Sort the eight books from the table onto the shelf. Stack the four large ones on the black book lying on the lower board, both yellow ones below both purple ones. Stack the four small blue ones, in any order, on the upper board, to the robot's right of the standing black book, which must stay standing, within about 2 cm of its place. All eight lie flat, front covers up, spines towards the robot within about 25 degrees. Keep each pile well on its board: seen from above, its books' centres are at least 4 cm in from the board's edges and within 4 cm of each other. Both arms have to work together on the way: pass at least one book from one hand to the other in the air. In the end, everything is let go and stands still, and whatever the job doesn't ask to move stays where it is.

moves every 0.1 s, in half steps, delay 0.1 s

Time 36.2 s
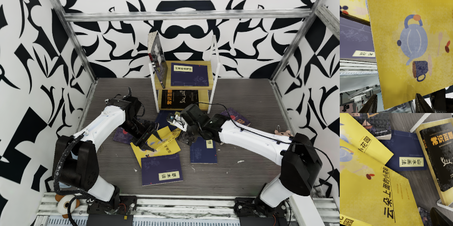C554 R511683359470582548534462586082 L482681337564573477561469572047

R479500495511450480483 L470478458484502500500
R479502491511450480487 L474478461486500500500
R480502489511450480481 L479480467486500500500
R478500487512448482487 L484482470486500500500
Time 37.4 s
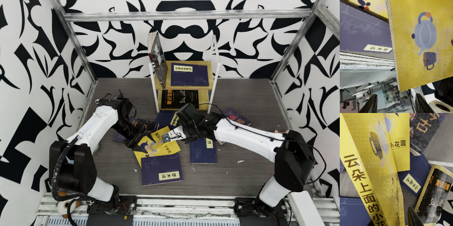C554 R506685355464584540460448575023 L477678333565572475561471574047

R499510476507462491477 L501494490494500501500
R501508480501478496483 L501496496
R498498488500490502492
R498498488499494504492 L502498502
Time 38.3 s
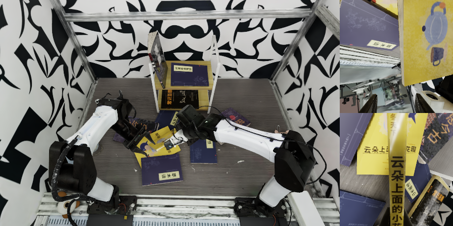C554 R506687353463585537447448567009 L476678331564571473561474575047

R497498492
R497496494
R497496496
R498496498
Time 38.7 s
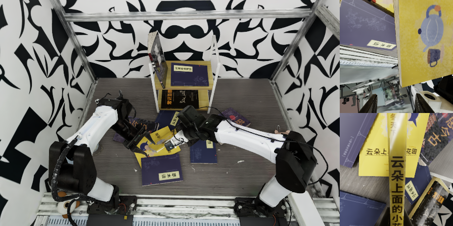C554 R506687352461585536447448567009 L476677331564572473561474575047

R500496500
hold
R500496502
R500496502
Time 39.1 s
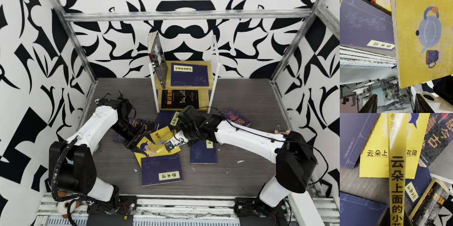C554 R506687352461585535447448567009 L476678332564572473561473575047

R500496502
R500496502
R500496502
R500496502
R500496502
R501496504
R501496504
R501496504
R501496504
R501496504
R506480499500502498492 L488496516498502500500
R511462494495500495492 L476494530498504500500
R506432499499500496492 L464496549
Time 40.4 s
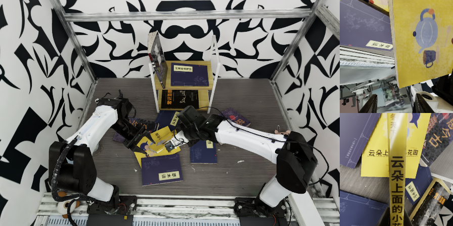C554 R507686351463587534446450568009 L476676334565572474561471574047

R495406509504500501492 L457504556496504503500
R495424509506500503492 L464508535495506505500
R519442520517502506492 L480516501501512510500
R543462530527506506492 L490524471506520517500
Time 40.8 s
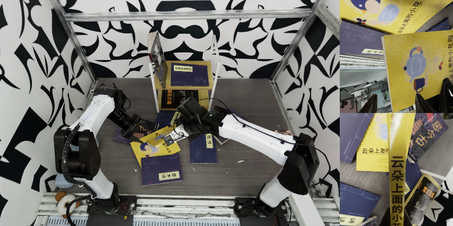C554 R507673352460583538448445566009 L472676343565572476561470573047

R560470540535510505492 L494530454513524520507
R563472550539512505492 L495534448517528522507
R552472557543516506492 L491536451521526521510
R542474559544516508492 L490538457523526523506
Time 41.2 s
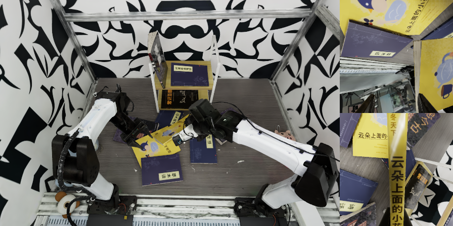C554 R517670355462577551452437561009 L473677336557578475570469564055

R532478556546518510492 L488540459523526523500
R524478557546518512492 L489540463525526523500
R518478560550524513492 L485546462530528524505
R517476562555528517492 L482550458534532526505
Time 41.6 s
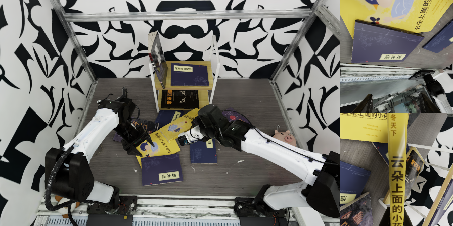C554 R522672358464567565458426553009 L473681329548585478580468551060

R514474557558532522492 L478552461538534525508
R513470549558534526492 L477554467540534525506
R507460539559536530492 L474556475544532524509
R507452535560538536492 L475556481546532524506
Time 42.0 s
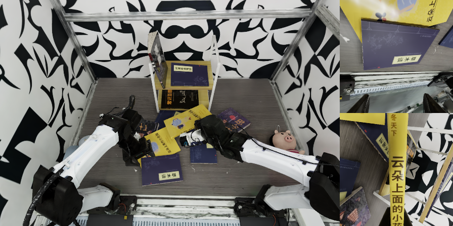C554 R526676362471548583469414539009 L472688318536593488591468527071

R504450532554536537492 L475550493541526521509
R502456530545534534492 L478542505537520517506
R500464526539532531492 L481538511530514516500
R501470520534530530492 L481536511530514514500
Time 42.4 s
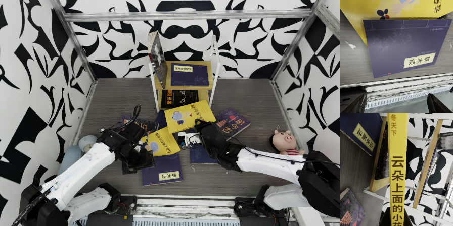C554 R525674364477531592481406527009 L470692315531595498594469513078

R489496512533532534492 L483542506536520513506
R478514505533536536492 L480546505540522513506
R482514504527530533492 L483538508534518511500
R490510501522524525492 L488528514528512510505
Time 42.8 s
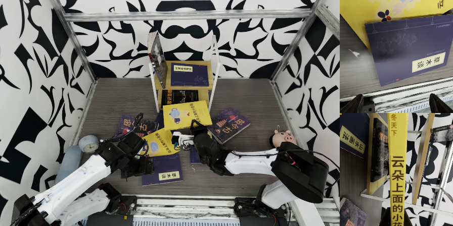C554 R520680363484521597489402519009 L469697312529595509596471499083

R503494504517520524492 L490522517521508509505
R498500502515518520492 L490522514517506508500
R496512499510512513492 L489522510513506508500
R494514499508510511492 L491520509513506506500
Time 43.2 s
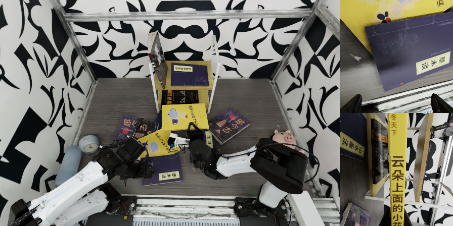C554 R519682362489515598495401515009 L468699312529595513596472494087

R496508503508510511492 L493518511511506507500
R496506503508508511492 L493518511511504507500
R496508503505508509492 L493516511511504509500
R494508503505508509492 L491516509511504507500
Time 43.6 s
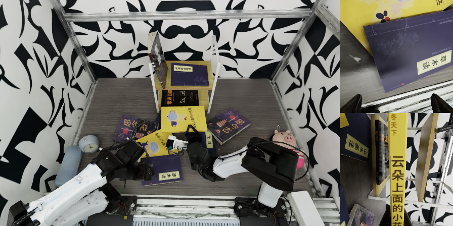C554 R518685362490514598496401514009 L468699312529595515596472491087

R494508503505508509492 L491516511511502507500
R495504505505506509492 L491516511509502507500
R497496506505506509492 L492514513509502507500
R497490506508506511492 L494512513507500507500
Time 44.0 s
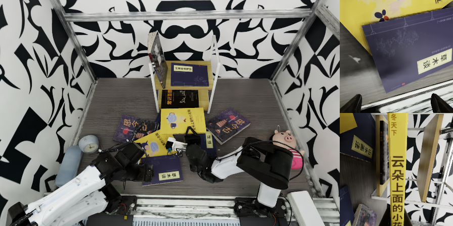C554 R518687361490515598495401515009 L468699311530594516595471490087

R497490506507506509492 L492514513507500507500
R497492506507506509492 L492514513507500507500
R497494506505506507492 L493512511507500505500
R499494506505506507492 L497506508505502503500
